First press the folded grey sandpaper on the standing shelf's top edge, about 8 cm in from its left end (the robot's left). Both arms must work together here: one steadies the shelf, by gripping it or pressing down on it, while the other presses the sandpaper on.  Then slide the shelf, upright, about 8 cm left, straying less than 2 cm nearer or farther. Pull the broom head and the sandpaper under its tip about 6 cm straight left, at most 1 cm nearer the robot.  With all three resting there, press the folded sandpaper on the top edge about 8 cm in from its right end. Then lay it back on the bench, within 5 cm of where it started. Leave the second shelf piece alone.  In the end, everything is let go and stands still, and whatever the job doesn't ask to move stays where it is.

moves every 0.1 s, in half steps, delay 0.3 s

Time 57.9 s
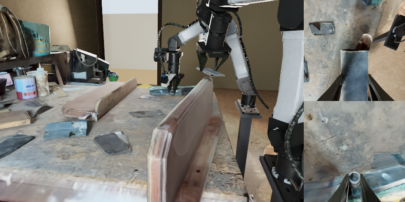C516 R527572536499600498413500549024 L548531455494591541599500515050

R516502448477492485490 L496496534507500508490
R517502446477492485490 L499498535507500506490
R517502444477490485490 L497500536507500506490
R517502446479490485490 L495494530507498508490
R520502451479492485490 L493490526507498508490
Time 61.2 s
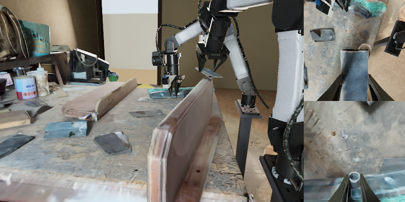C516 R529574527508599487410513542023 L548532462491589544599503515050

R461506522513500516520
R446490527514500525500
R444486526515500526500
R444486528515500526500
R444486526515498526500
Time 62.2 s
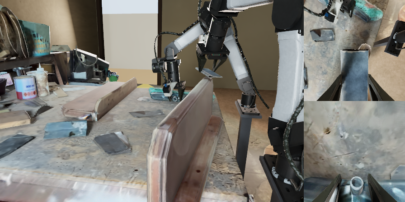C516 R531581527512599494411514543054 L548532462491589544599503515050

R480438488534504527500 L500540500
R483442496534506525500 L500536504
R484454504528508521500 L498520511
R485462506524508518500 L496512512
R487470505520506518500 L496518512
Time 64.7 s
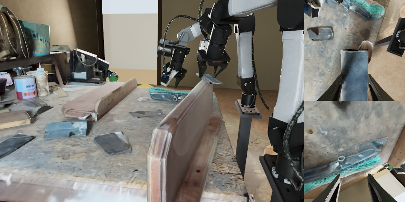C516 R524561525484592535415469542054 L549538461490589545599503515050

L497476510495488498490
L484452508496480500490
L471432498496472501490
L445452487496470501490
L427486477494470500490
L409520471489470498490
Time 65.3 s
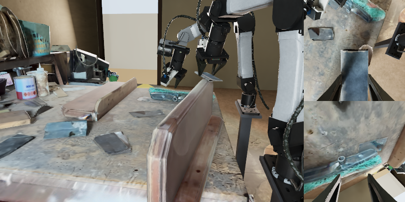C516 R524561525484592535415469542054 L548534464489589545598502520050

L430522476489478500490
L433516483492480501490
L428508487496480501490
L414510489499476503490
L426504492499480503490
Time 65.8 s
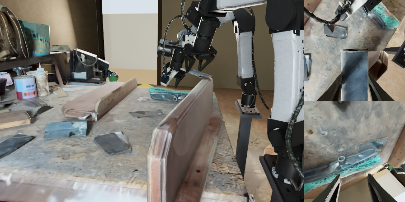C516 R524561525484592535415469542054 L535533461482589542593501536050

L428502496500482504490
L422498498502480506490
L409502497502478506490
L424502493501480504490
L423502496500480504490
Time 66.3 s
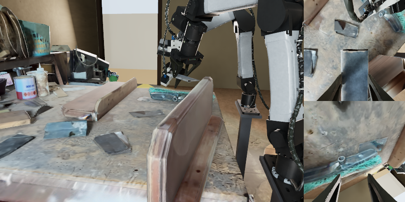C516 R524561525484592535415469542054 L523537458479590537588501547050

L423502496500480504490
L408504495500476506490
L423504489500480504490
L423506489500478504490
L420504493500478504490
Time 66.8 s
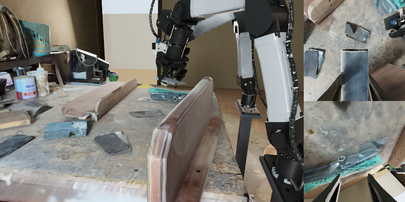C516 R524561525484592535415470542054 L509540457474590535582501558050

L407506493500474504490
L425506489500478504490
L432514486497476503490
L439514487497478503490
L437514493498478505490
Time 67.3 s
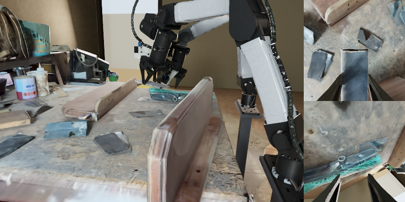C516 R524561525484592535415470542054 L494543456469590532573501569050

L439516487497478503490
L450510487497482503490
L460506490498484505490
L468506491498488505490
L474508493497490503490
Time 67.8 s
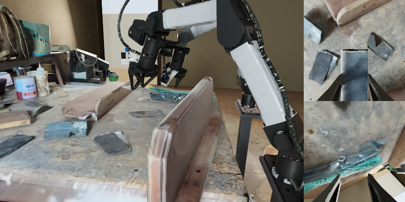C516 R524561525484592535415470542054 L485548454466590527564501577050

L474514493497490503490
L473516491497490503490
L473514491497490503490
L475512491497492503490
L479514489496494501490
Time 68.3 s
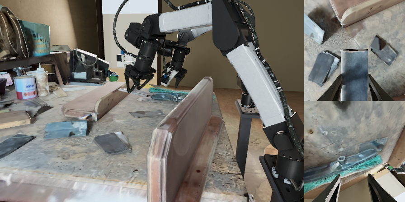C516 R524561525484592535415470542054 L482550454464590526560501580050

L483510489496494501490
L486506491496496501490
L488506492496496501490
L488506492494496502490
L488506492494496502490
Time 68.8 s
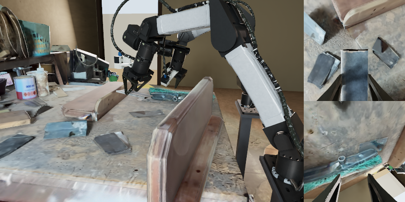C516 R524561525484592535415470542054 L480551454463589525558501581050

L488504492
L491498495
L496492495
L501492497
L503498497
L504498499
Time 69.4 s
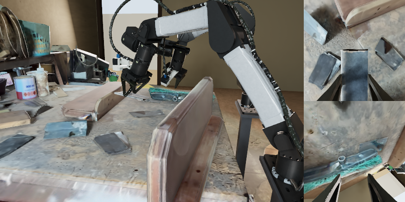C516 R524561525484592535415470542054 L478553453462590523557503582050

hold
hold
hold
hold
L501522502
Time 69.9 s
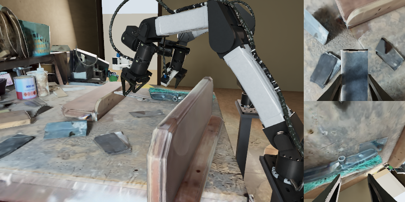C516 R524561525484592535415470542054 L478552452462590522557504582050

L499546503
L499576503
L497590503
L492576507506500504490
L486574514507500506490
L484578515507500508490
L486572514507500506490
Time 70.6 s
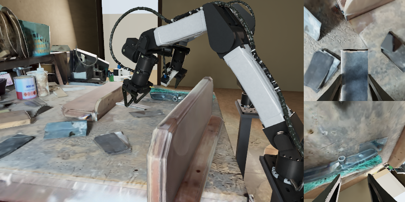C516 R524561525484592535415470542054 L480564451465591520557504582050

L490576508
L490570508
L492560507
L496554506
L497548503
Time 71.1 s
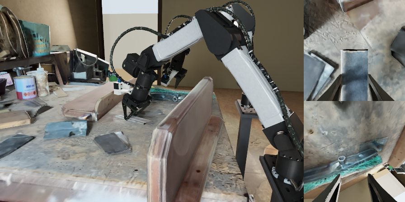C516 R524561525484592535415470542054 L479576452463590522557504582050

L499544503
L500536500
L500528500
L502522499
L502520499
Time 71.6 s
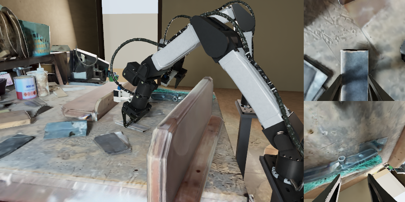C516 R524561525484592535415470542054 L478583453462589523557503582050

L503520497499500498514
L503520497499500498508
L505520496499500498505
L505514496
L505512496
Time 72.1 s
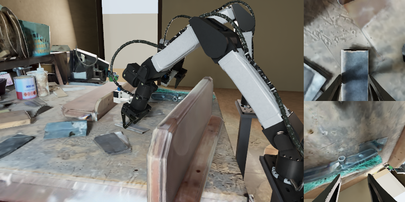C516 R524561525484592535415470542054 L477584453461589523557503582056

L507512495
L508512493
L508512493496502495511
L508512493496502495511
L509512494496502495507
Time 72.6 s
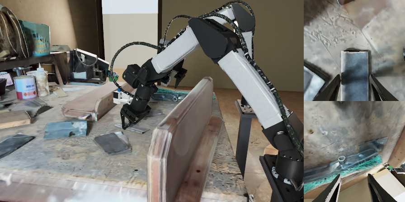C516 R524561525484592535415470542054 L477585453460588524557503582058

L508512493496500495500
L508512493496500495500
L508510493496500495500
L504484494496500495500
L500456496496500495500
L492418501
L480380508
L473364519507502506500
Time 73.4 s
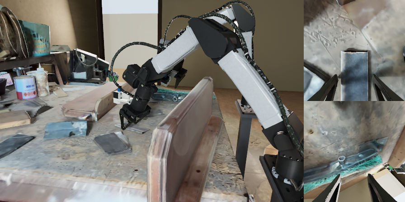C516 R524561525484592535415470542054 L477585453461589524557503582069

L475368518507502508500
L489410511505502507500
L495438509504502505500
L495456509504502505500
L490454513507502508500
